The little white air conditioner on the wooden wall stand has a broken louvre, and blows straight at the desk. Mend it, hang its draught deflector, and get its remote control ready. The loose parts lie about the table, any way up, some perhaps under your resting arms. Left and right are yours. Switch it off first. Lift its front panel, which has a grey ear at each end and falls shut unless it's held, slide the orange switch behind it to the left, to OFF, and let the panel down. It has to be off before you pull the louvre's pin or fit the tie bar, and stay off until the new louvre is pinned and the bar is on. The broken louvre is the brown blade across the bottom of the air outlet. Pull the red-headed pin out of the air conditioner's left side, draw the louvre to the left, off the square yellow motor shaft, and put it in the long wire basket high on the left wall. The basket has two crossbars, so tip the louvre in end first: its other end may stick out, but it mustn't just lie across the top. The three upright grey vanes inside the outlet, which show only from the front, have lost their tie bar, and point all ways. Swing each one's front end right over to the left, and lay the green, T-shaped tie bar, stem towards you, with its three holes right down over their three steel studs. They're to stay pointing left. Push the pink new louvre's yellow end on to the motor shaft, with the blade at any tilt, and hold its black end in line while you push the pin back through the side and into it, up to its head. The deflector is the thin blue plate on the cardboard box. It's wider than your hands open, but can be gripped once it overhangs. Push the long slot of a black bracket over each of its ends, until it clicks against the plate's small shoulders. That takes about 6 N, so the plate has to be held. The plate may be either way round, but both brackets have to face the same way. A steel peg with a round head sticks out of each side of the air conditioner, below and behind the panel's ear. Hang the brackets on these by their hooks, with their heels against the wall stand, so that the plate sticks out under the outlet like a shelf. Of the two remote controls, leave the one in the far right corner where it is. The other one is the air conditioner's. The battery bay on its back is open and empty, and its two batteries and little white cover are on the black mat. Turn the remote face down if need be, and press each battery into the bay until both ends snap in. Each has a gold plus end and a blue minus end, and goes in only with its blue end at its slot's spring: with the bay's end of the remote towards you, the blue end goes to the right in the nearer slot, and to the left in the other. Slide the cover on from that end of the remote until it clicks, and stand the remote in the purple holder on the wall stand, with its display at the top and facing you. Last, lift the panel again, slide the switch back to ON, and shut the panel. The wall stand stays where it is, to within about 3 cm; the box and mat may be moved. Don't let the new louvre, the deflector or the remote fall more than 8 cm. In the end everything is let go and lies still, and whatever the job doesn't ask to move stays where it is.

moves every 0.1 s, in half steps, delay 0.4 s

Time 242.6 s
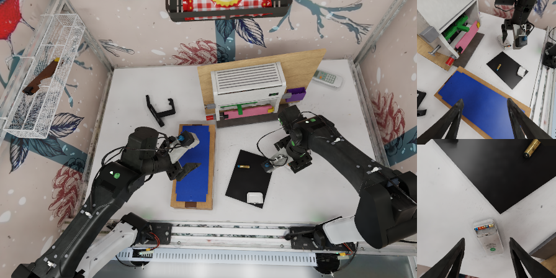C567 R554700308500600499459501591071 L475665304568564537548500412071

R468470505504558501500
R465470505504558501500
R463470504504558501500
R465470505503558503500
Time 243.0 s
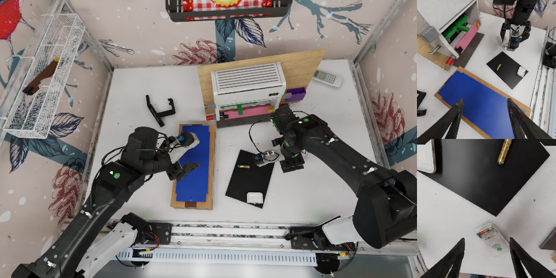C567 R550699307500600498485502599071 L475665304568564537548500412071

R465470505503558503500
R465470505504558501500
R462470505503558503500
R462468505503558503500
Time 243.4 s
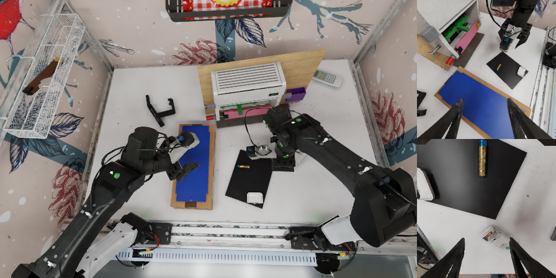C567 R545697307500600498512502599071 L475665304568564537548500412071

R465468505503560503500
R463468504504558504500
R463470504504558504500
R462470505504558504500
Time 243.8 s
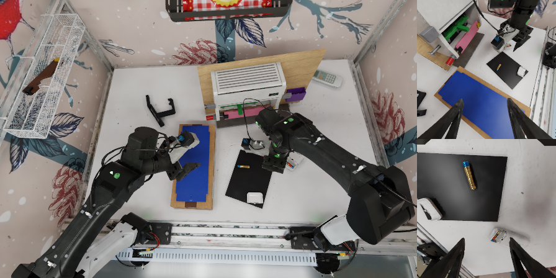C567 R540696307501600498539501592071 L475665304568564537548500412071

R461470507506558503500
R462468508506558503500
R463468507506558503500
R463468507506558503500
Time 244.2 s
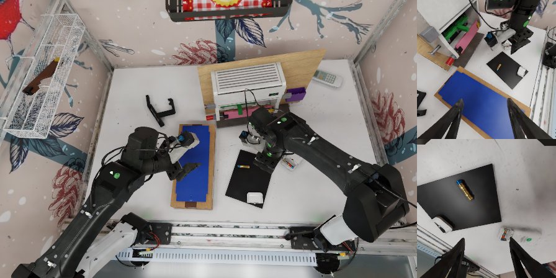C567 R536695306501600498563501578071 L475665304568564537548500412071

R463468507506558503500
R462468505506558503500
R463468507506558503500
R462468505506558503500
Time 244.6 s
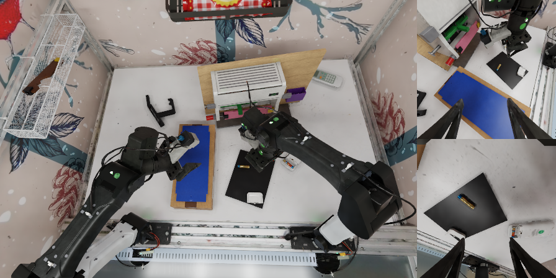C567 R531694306501600499582500558071 L475665304568564537548500412071

R462468505506558503500
R462470505506558506500
R463470504506556506500
R463470504506556506500
